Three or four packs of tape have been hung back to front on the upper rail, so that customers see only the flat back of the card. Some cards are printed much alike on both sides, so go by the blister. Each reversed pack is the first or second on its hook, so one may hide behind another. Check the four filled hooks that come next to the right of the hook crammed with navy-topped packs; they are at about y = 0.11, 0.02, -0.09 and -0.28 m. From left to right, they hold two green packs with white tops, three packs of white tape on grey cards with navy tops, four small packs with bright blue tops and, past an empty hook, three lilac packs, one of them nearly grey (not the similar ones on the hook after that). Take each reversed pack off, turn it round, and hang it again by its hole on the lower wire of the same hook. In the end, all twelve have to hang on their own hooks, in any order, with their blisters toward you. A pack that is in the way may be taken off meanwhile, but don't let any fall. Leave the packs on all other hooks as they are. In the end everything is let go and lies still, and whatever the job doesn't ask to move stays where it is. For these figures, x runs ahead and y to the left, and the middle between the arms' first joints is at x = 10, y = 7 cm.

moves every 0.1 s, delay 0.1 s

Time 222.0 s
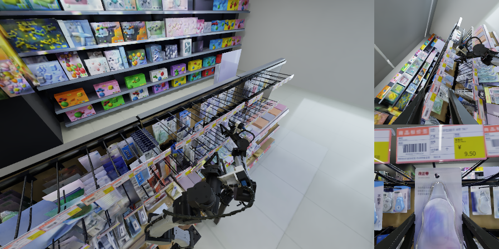C540 R559646432443448564574501567075 L529611333530487595552585495045

hold
hold
hold
hold
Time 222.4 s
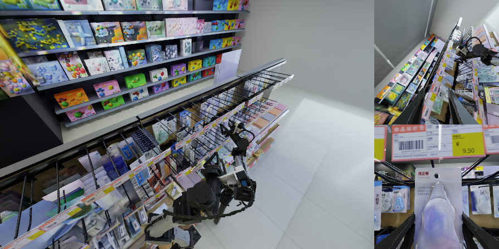C540 R559647433443449564575501567075 L529611333530487595552585495045

R499500502
R498500504
R497499504
R497499504
R497499504
R496498504
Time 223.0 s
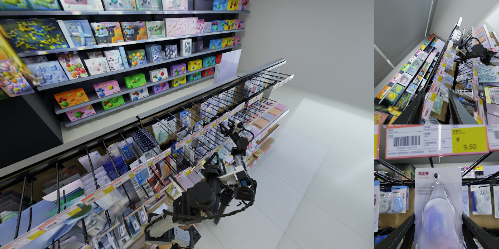C540 R559647434443449564575501567075 L529611333530487595552585495045

R495499505
R494500506
R495500505
R497499503
